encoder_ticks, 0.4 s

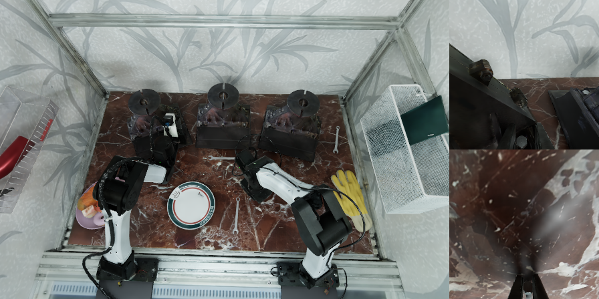R joints 32 110 68 -51 0 81, 270 -132 14, -5 -3 -100, -76 -65 6, 10. L joints -16 130 59 65 -14 -1, 546 186 89, 99 -5 -12, -5 -100 1, 19. Camera 28 -32 927, 43 2 -90, 3 -100 -1
2417,3304,2827,1464,2048,2975,10,1869,3529,2719,2785,1886,2031,19

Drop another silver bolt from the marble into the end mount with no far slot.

2447,3157,2783,1503,2228,2917,0,1852,3445,2669,2712,1846,2001,18
